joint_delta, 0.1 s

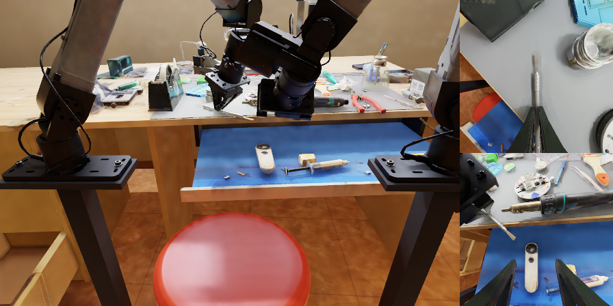R joints 74 90 35 -10 42 64, 189 -60 38, 73 11 -68, 5 -99 -11, 59. L joints -48 123 86 -58 -25 -102, 302 78 17, 25 34 -91, 79 -61 -1, 9. Camera -414 1 270, 88 7 -48, 6 -100 -3

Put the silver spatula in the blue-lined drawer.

R361348445457391420502 L499497512494503500491
